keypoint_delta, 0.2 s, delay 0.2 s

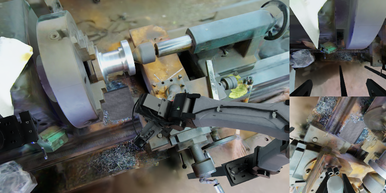R 32 675 209, -23 94 23, -73 -33 59, 20. L -316 456 120, -14 88 45, 95 -2 32, 92. Camera 893, 0 91 41, 100 0 0

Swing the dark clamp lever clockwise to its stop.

R442481557487498503515501510
